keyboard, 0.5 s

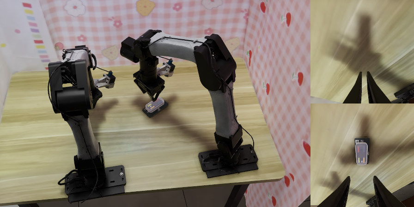R -21 882 748, 1 100 -2, 65 -3 -76, 52. L -242 922 729, 0 100 -1, 65 -1 -76, 13. Camera 980, 0 78 62, 100 0 0

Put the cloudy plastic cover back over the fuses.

esc
